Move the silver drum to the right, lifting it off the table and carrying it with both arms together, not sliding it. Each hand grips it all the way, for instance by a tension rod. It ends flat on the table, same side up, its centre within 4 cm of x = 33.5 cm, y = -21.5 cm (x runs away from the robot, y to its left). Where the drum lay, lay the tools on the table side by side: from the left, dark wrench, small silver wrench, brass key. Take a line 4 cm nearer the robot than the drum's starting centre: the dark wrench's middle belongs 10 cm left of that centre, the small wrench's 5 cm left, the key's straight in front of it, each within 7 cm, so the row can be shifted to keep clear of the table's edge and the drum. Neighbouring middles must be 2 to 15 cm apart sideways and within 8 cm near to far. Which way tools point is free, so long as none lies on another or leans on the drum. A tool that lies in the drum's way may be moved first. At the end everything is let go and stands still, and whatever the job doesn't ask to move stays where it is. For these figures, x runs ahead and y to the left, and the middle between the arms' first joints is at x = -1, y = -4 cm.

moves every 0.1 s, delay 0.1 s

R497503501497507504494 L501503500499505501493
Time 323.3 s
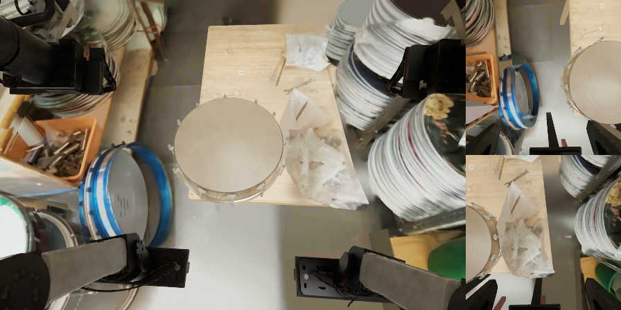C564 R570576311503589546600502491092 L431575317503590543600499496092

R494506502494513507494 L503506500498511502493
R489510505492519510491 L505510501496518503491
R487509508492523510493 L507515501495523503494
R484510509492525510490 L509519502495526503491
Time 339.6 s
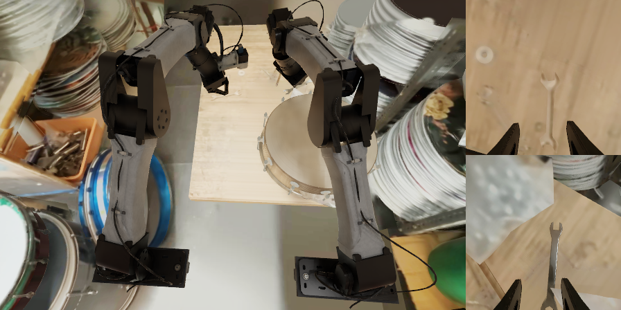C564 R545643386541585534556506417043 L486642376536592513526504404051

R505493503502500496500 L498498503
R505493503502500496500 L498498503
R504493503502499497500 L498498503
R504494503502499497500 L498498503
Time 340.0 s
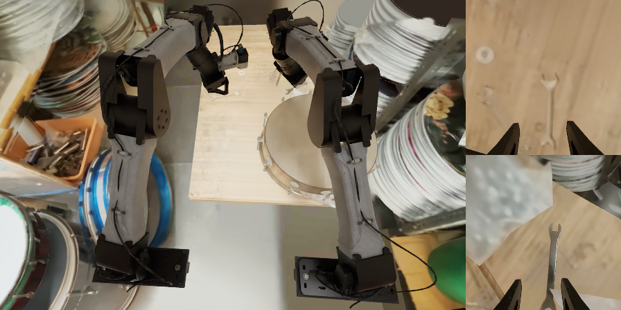C564 R546643386542584534556506417043 L486642376536592513526504404051

R503494502501499497500 L498498503
R504494501501500497500 L498498503
R504494502501500497500 L499499502
R504494501501500497500
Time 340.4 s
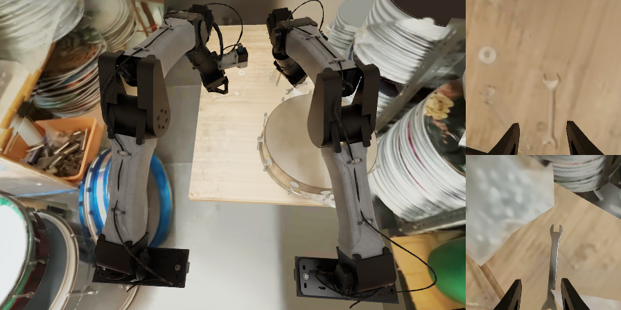C564 R546643386542584535556506417043 L486642377536592514526504404051

R504494502501500497500
R503494502502500497500
R503493503502500497500
R504497501501500497500 L501501500
R505499501500500497500 L502501499499501501500
R505502499499500497500 L503502499
R506504499499500497500 L504503498
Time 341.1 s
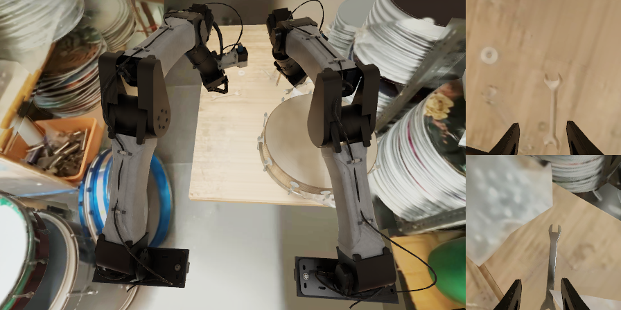C564 R546643386542584534556505417043 L486642377536592514526504404051

R507507498498500497500 L505503496498500501500
R507510497497500496500 L505502496
R508512496497500496500 L505502496
R509513495496500496500 L507502496498501501500
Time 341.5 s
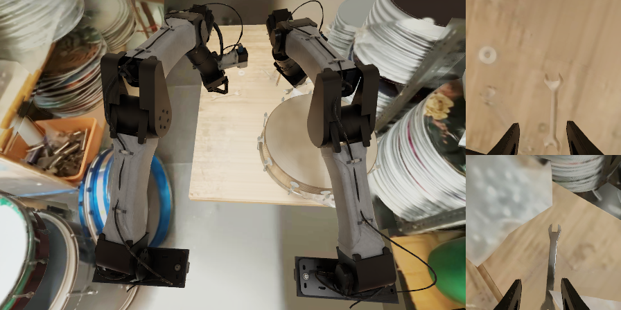C564 R546644385543584534556505417043 L486642377536592513526504404051

R509512495496500496500 L508503495
R509509497497500496500 L508503496
R509510496497500496500 L507505495498500501500
R508510496497500497500 L505507495497500501500
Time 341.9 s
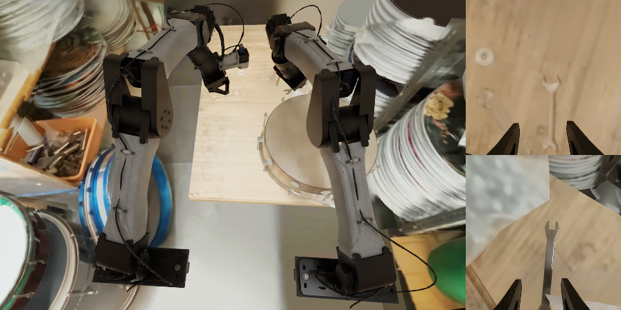C564 R546647384543585532556502417043 L487643377536592512526503403051

R508511496497500497500 L504509495497500502500
R508513497497500497500 L504510495497500502500
R508514496497500496500 L504509495497500501500
R509515496497500496500 L504508495497500501500
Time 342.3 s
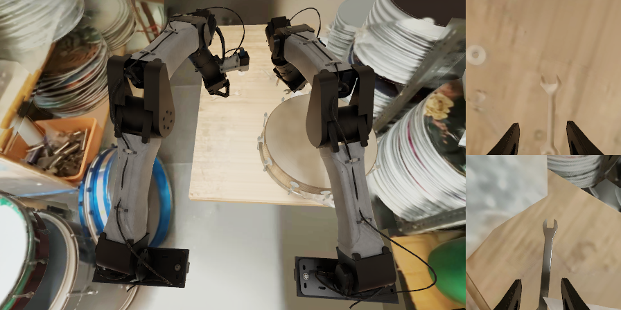C564 R546649384543585530556501417043 L487646377536593510525501403051

R508514497497500497500 L504508495497500501500
R508513498497500497500 L504509494497500501500
R508515497497500497500 L504509494497500501500
R500500500500500500500 L500500500500500500500
